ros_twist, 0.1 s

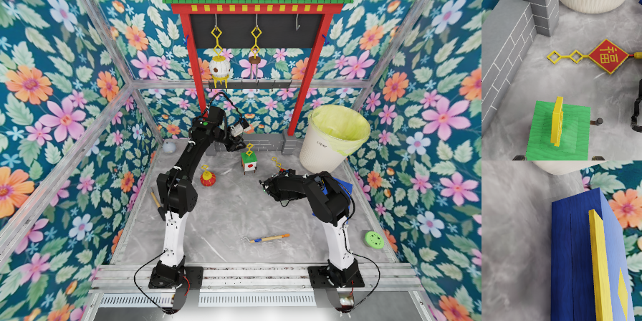R 348 -272 62, 31 -89 -33, -23 -41 88, 50. L 502 49 237, 27 -73 -63, -94 -34 -2, 37. Camera -46 62 799, 62 0 -78, 0 -100 0

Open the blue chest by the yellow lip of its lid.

right_twist: {linear: {x: 0.002, y: 0.000, z: 0.007}, angular: {x: -0.01, y: -0.01, z: -0.03}}
right_gripper: {position: 0.050}
left_twist: {linear: {x: -0.001, y: 0.000, z: -0.006}, angular: {x: 0.00, y: 0.00, z: 0.00}}
left_gripper: {position: 0.036}
